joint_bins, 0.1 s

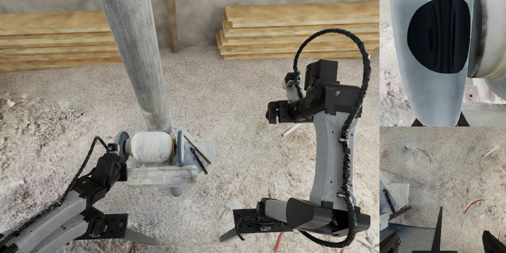R joints -12 76 98 -85 -6 -11, 270 -349 1538, 46 2 -89, 0 -100 -1, 93. L joints -29 49 14 -17 -18 -21, 225 246 1279, 67 -1 -74, -2 -100 -1, 27. Camera -100 -45 2079, 53 0 -85, -3 -100 -2

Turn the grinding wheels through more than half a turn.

128 128 128 128 128 128 255 128 128 128 128 127 128 77
